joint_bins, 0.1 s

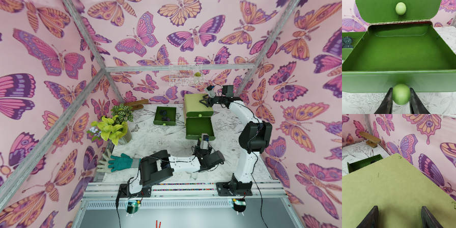R joints 0 120 109 -26 -46 -30, 557 -177 238, 55 72 -43, 80 -60 2, 59. L joints -76 119 80 -6 -63 -41, 264 -126 128, 94 -8 -33, -10 -99 -3, 23. Camera -47 69 797, 64 0 -77, -1 -100 -2

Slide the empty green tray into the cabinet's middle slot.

128 128 129 127 128 128 166 129 133 137 121 127 125 0
